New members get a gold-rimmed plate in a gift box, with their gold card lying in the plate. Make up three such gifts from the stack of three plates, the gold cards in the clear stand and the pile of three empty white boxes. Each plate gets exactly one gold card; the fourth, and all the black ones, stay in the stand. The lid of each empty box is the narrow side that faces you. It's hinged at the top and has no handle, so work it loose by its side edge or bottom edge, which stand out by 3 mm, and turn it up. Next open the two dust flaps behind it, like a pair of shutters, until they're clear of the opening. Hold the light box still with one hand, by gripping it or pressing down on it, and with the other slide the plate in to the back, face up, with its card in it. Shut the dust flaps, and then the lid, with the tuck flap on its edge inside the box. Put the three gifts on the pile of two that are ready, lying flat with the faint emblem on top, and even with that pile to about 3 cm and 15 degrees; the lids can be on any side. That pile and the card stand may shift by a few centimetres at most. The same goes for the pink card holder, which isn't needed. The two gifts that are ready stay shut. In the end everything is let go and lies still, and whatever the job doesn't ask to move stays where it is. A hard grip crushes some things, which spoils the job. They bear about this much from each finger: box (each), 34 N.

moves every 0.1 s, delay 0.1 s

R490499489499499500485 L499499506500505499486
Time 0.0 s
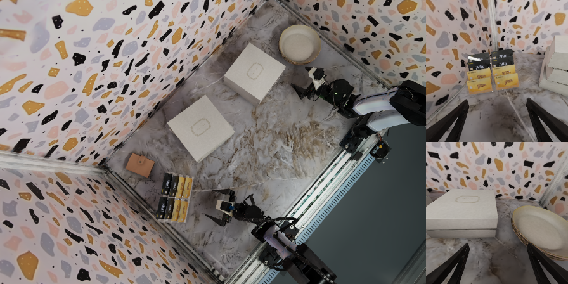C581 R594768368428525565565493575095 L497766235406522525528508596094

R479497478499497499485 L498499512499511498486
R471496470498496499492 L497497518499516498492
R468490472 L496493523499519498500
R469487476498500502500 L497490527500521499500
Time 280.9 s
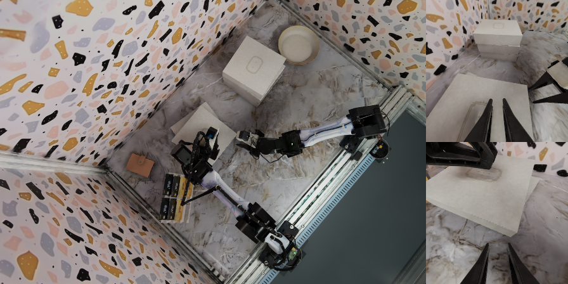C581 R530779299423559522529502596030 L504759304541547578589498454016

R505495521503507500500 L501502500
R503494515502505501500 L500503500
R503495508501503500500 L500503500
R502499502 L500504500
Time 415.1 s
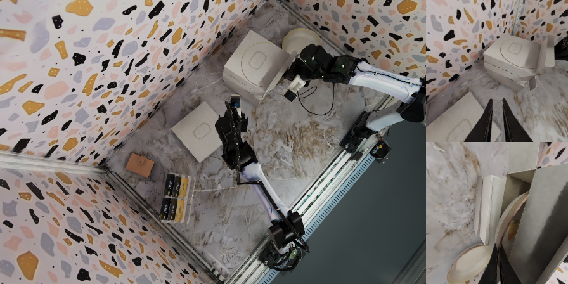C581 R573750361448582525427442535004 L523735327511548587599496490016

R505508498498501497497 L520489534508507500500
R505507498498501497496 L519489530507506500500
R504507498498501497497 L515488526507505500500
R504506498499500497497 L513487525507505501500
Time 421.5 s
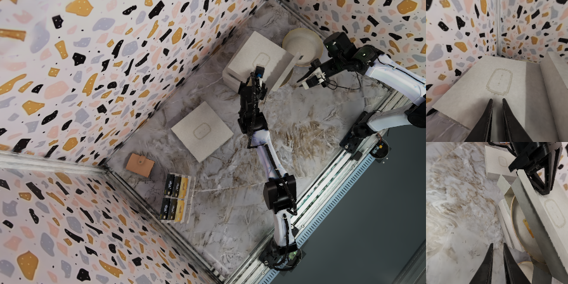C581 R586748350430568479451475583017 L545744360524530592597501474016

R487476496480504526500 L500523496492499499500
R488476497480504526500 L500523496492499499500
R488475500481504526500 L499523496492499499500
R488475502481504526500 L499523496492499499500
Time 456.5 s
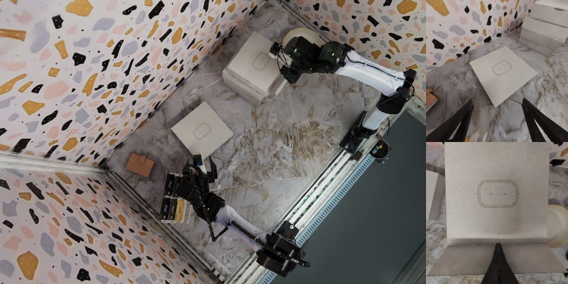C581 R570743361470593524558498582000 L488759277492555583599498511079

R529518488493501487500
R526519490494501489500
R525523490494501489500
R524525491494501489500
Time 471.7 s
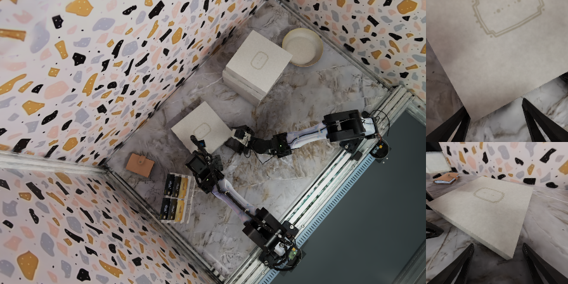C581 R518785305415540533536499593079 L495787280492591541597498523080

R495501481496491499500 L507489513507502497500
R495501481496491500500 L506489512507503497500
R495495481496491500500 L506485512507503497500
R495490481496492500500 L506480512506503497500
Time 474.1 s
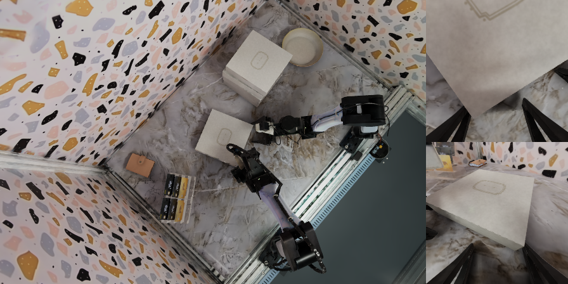C581 R546789311411545498498500600079 L531788273478592532580498560080

R515487500500506499500 L493460505507506496500
R514487494500506498500 L499457511507508493500
R517492493499510495500 L504453520509511489500
R521499495498514491500 L507454522509513486500
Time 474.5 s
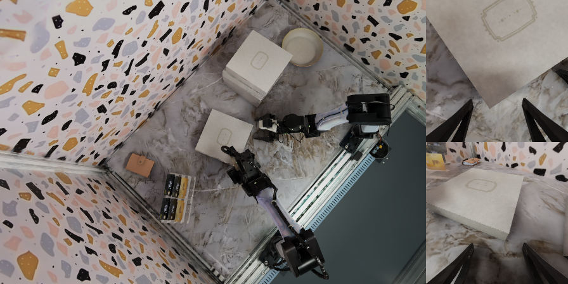C581 R549787312412547504504499600079 L529779276484591539582490557080

R519501497498512492500 L507466514506511488500
R510500502498510493500 L508473517506512486500
R502501507498509494500 L511480519504513483500
R499499504499506496500 L509479528506515480500
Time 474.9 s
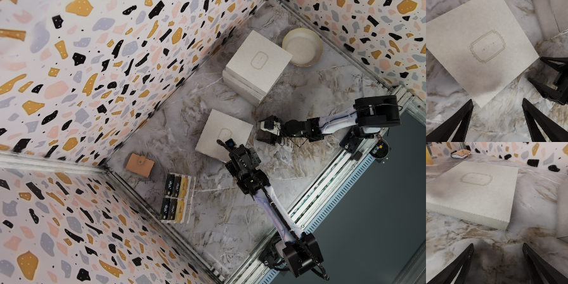C581 R553789312417555513515499599079 L530770283499589546584476548080

R496493500499504500500 L508474533508516480500
R498493498 L508477533509516480500
R499494497 L510482530508515481500
R498493496 L510486523507513483500
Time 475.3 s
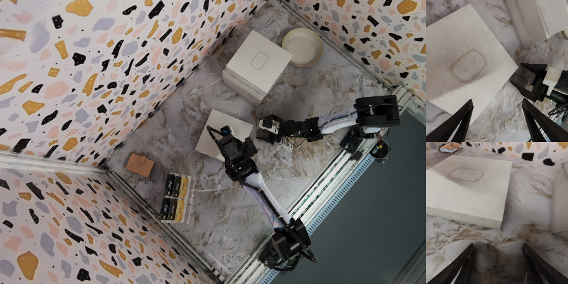C581 R553789314419556517519498598079 L530764296521583552584458535080

R497493495 L509490518506511486500
R497493495 L507490514505509488500
R497493496 L504491513505507490500
R497493497 L503492511504506492500
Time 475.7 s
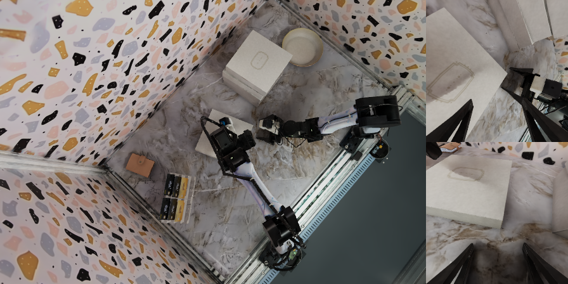C581 R553789313419556517519499598079 L531764302534578552581447526080

R498493498 L502492508504505493500
R498495498 L502492507504505494500
R499498499 L501492506504505494500
L501492507504505494500
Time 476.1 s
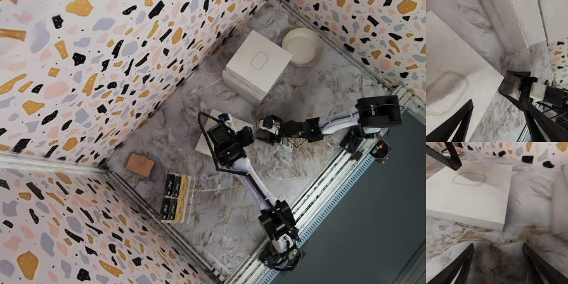C581 R552787313418555516519500598079 L531765305539576553579443523080

L500492506504504494500
L501492503503503495500
L501492500502503496500
L500491498502502497500
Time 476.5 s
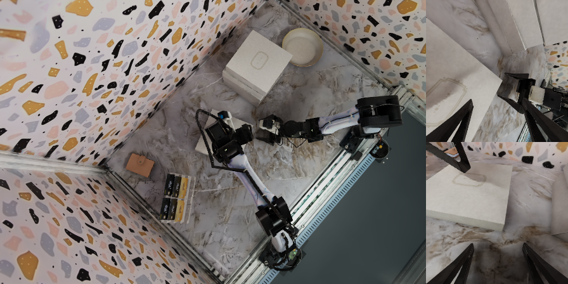C581 R552787313418555516519500598079 L532765307542574553578441521080

L500491498503502498500
L500492498502502498500
L500492498502502498500
L500492498502501498500
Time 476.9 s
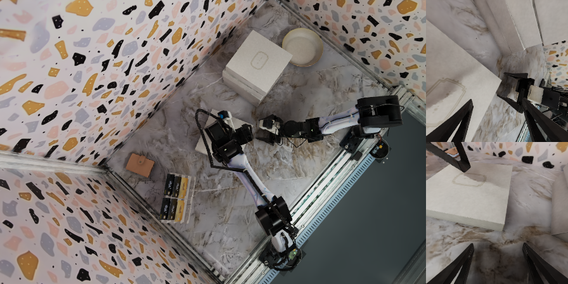C581 R552787313418555516519500598079 L532764307543573553577440520080

L500495499
L501497500
L501498500
hold
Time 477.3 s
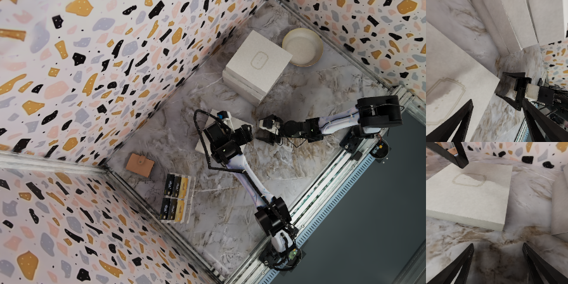C581 R552787313418555516519500598079 L531763307545572553576438519080

hold
hold
R500501500500499500460 L500499500500500501460
R501501500500499500460 L500499500500500501460
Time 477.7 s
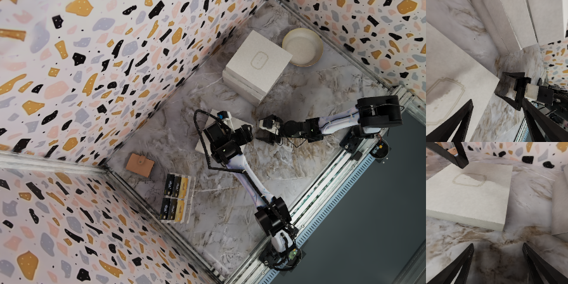C581 R552787313418555516519500598062 L532763307545572553576438519061

R501501501500500500468 L500499500500500501460
R501501501500500500489 L500499500500500501460
R501501501500500500494 L500499500500500501469
L500499500500500501493
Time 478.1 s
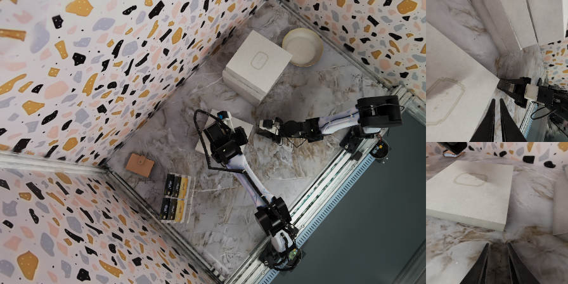C581 R552787313418555515518500598031 L532763307545572553576438519000

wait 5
L501506503
L503513507
L504520510
L505527511499500500500
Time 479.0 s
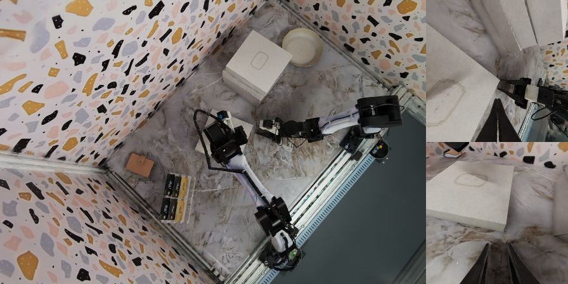C581 R552787312418555515518500598031 L531763308544571555577439518000

L507533512
L507538512
R496501500 L505541508497499498500
R493501500500498499500 L502541504497499498500
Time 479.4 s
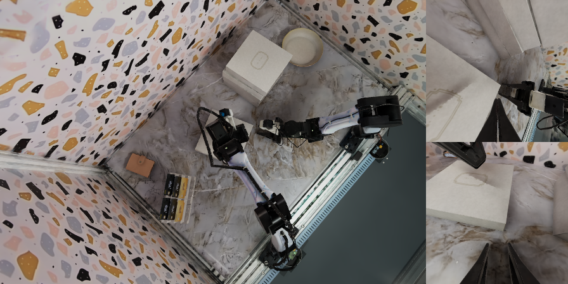C581 R552787312418555515518500598031 L533769311545571555578439516000

R490502501 L500537503497499499500
R487501501500498500500 L499534502
R488500503 L500529501
R490500503 L500528499
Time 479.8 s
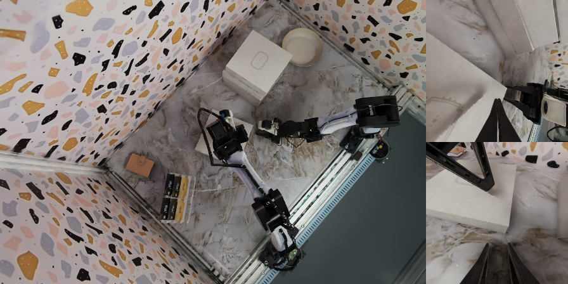C581 R550788312418555513516501599031 L533774311545571555578439516000

R491499504 L499527499497499499500
R490499504 L499528498497499499500
R491499504 L499529497497499499500
R490499505 L500526497497499499500
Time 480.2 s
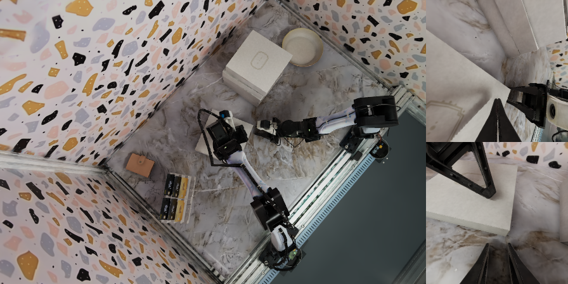C581 R549788312417555513516501599031 L533777311545571555578439516000

R490500505 L500523498497499499500
R491500505 L499520498497499499500
R493501504 L499519498497499499500
R495501503 L500519497497499499500
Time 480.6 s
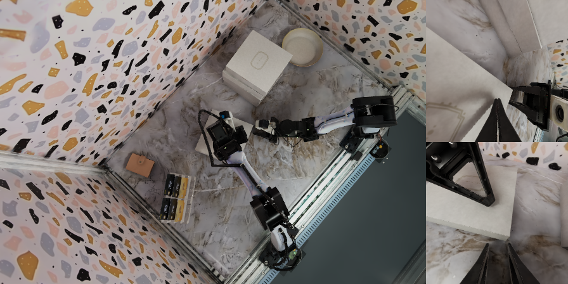C581 R548788312417554513516501599031 L533777312544571555578439515000

R496501503 L501520497496499498500
R496501503 L501518497496499498500
R496501503 L500516497496499499500
R497501503 L500516496496499499500
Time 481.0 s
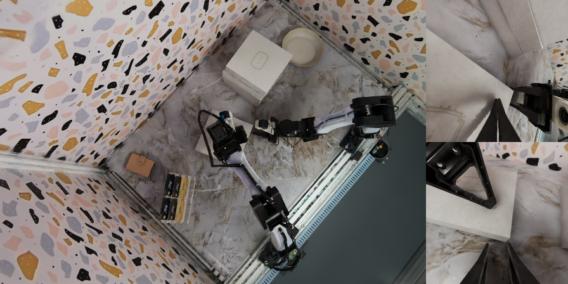C581 R547787313417554513516501599031 L533778312545570556577438514000

R499503503 L500515495495499499500
R500503502 L500515494495499499500
L500515494494499500500
L500515493494499500500
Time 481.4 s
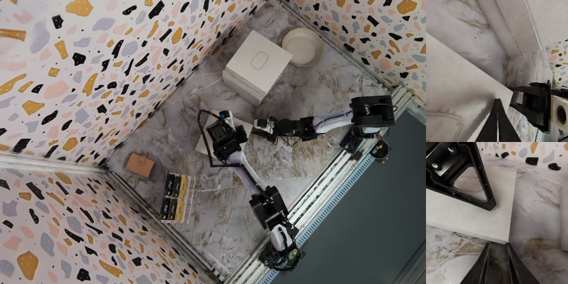C581 R547788313418555514517500599031 L533778313545569557577438513000

L500515493494499500500
L500515493494499500500
L500515493494499500500
L500515493494499500500
R498499498500499500500 L500516493494499500500
R497499496499498500500 L500517492494499500500
R496498494498496501500 L500517492494499500500
R497499492497495501500 L500517492494499500500
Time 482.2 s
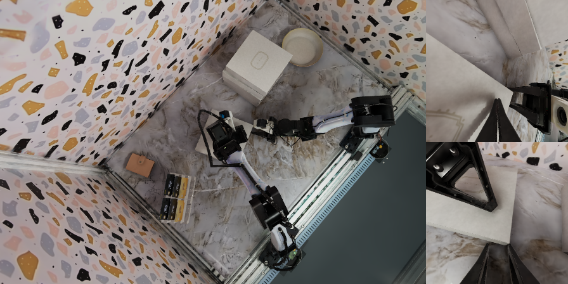C581 R546788313417555513516501599031 L533778313546569557577438513000

R497499489497494501500 L500517492494499500500
R497498488497495501500 L500517492494499500500
R497498489497495501500 L500517492494499500500
R497498489498495501500 L500517492494499500500
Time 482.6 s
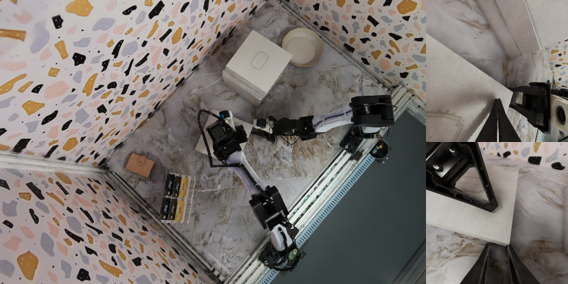C581 R546788313417555511515502599031 L533778313546568557577438513000

R498498488497495502500 L501517492493499500500
R499497487497494502500 L501517492493499500500
R499497487497494502500 L501517492493499500500
R500497487497494502500 L500517492493499500500
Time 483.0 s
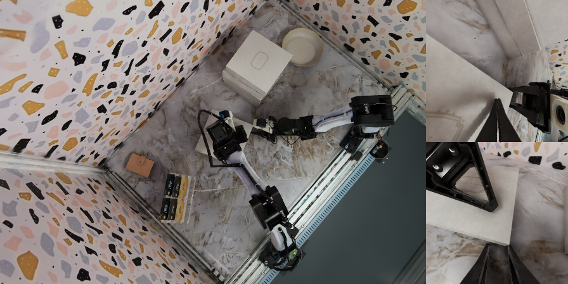C581 R546788313417555510514502599031 L533778313546568557577438513000

R500497487497495502500 L499517492493499500500
R500497487497495502500 L499517492493498500500
R500497487497495502500 L500517492493499500500
R500497487497495502500 L500517492493499500500
R500497487497495502500 L500517492493499500500
R500497488497495502500 L499517492493499500500
R500497488497495502500 L500517492493499500500
R500497489498495502500 L500517492493499500500
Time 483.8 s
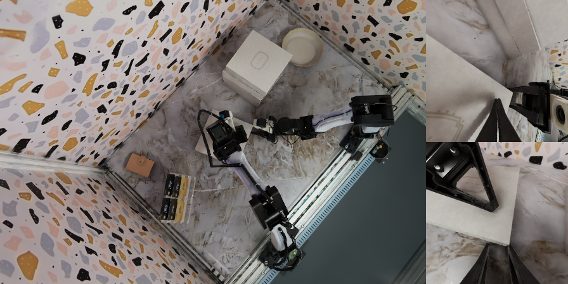C581 R546788313417555509513503599031 L534778313546568557577437513000

R500497490498496501500 L500517492493499500500
R499498493499497501500 L499517492493498500500
R499498494 L499517491493498500500
R500498496 L499517491493498500500
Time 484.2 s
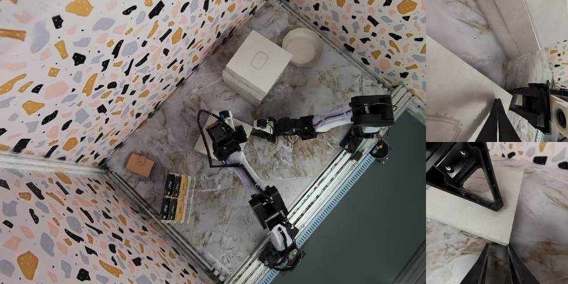C581 R546788311416554506510505599031 L533778313546568557577437513000

R500499497 L500517492493499500500
R500499498 L500516492494499500500
L500516492494499500500
L500516492493499500500
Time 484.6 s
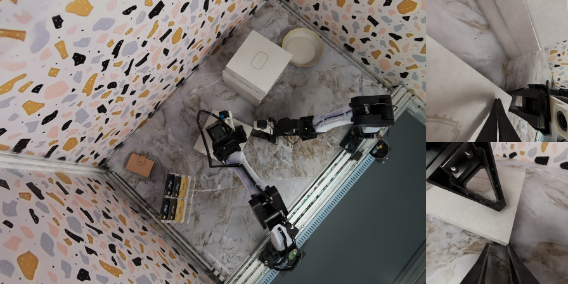C581 R546788310416554505509505599031 L533778313546568557577437513000

L500517492493499500500
L500516492494499500500
L500516492494499500500
L500503492493499500500
L500489492493499500500
L500476492494499500500
R500499505 L500463494496499501500
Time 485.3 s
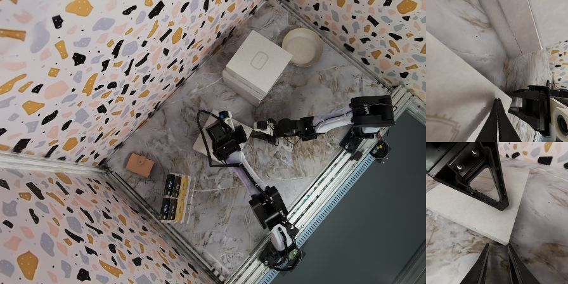C581 R546787307416554501505507600031 L533778311545571554577438517000

R500500512502505499500 L495457492497495499500
R500500515502506499500 L490452490499491498500
R500500515503506499500 L486449487499488497500
R500500512502505499500 L482443485501486497500
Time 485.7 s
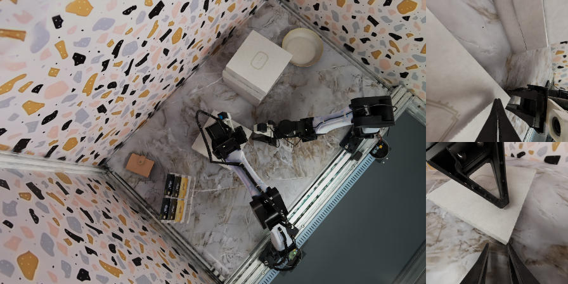C581 R546787306416554500504507600031 L532777308544576548574439528000

R500500511502504499500 L485442491504489499500
R500500509501503499500 L491446497507493501500
R500500506 L498453502508497502500
R500500502 L500458504508499502500
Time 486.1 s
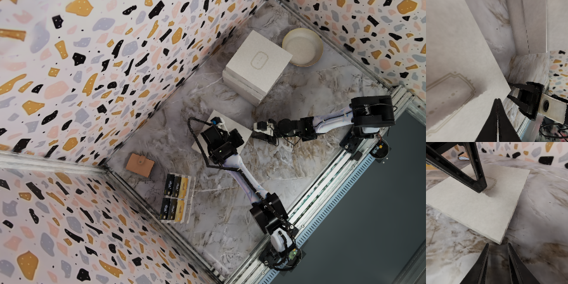C581 R546788309416554504508506600031 L528773304541577549569438538000

L501458505509500502500
L501458505509500502500
R498498499 L500460506509500503500
R498498499 L500466505508501502500
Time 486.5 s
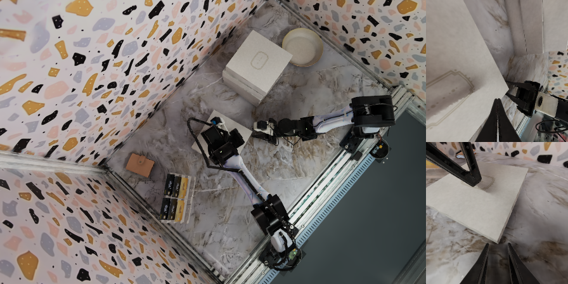C581 R546788309417555504508505600031 L528768304539576552570439537000

R498498499 L502479504506501501500
R499498499 L503493502502501499500
L503503500
L502505499
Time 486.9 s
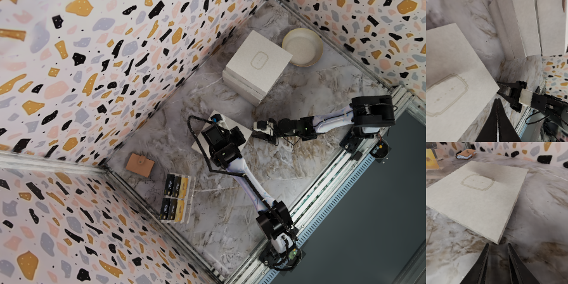C581 R546787309416555504508505600031 L527761306538574556571438533000

L501505500
L500505500
L500505500
L500505500
L500505500
L500505500
L500505499
L500505500
L490507491497493497540
L480510483494487495540
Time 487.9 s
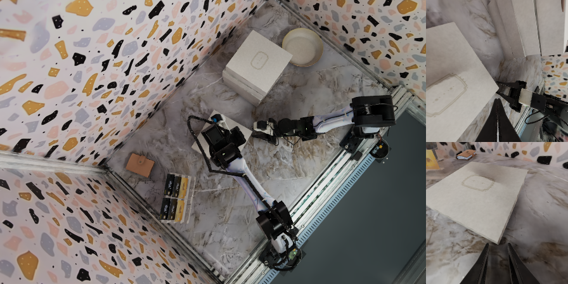C581 R546787309416555504508505600031 L528762305539574555570437534014

L472512475492481494540
L464507472492477495540
L463502473492476497533
L463497474492476499514
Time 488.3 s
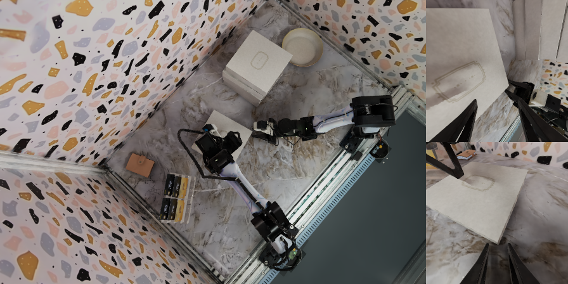C581 R546787309416555504508505600031 L520769297537576554555436553078

L463493474493476500500
L463493473492475500500
L463497472492475499500
L464499472491476499500
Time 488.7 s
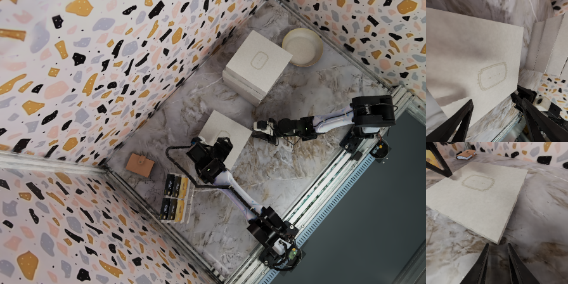C581 R546787309416554504508505600031 L510770290528579555538438569079

L474498479493482501500
L482504487495486502500
L489509492496490503500
L490512495497492503500
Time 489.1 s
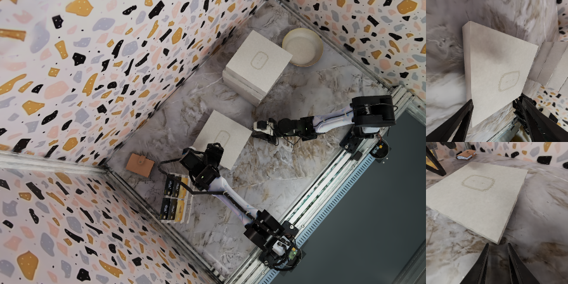C581 R546787309416554504508505600031 L505774285523581553524442578079

L490507497498494504500
L492509499498496505500
L494511499498497504500
L494510500498497504500
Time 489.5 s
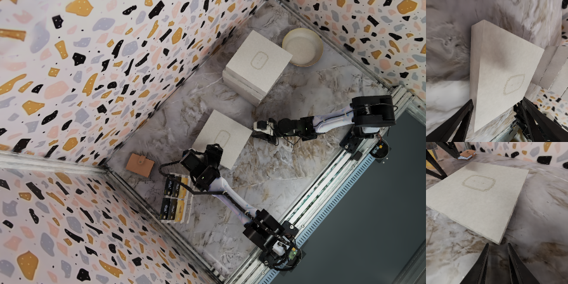C581 R546787309416554504508505600031 L504776285521581554522442578079

L494511499498498504500
L495513499498498504500
L495514499498498503500
L496515499498498503500
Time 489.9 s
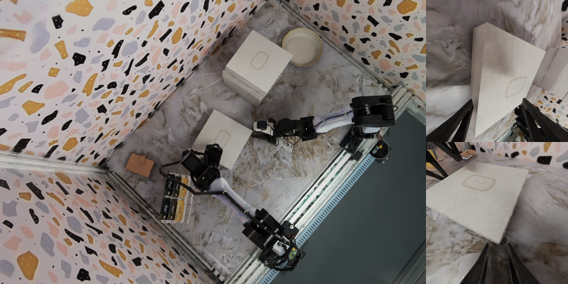C581 R546787309416554504508505600031 L503778285520581555522442578079

L495512500498498503500
L496510499497498503500
L496508499497498503500
L496507498497499502500
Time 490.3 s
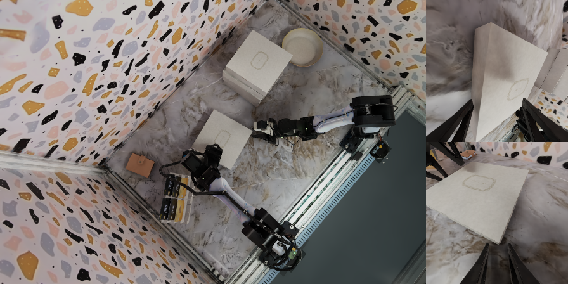C581 R546787309416554504508505600031 L503779285519581555522442578079

L497507498497499502500
L497507498497499502500
L497506499497499502500
L498504499
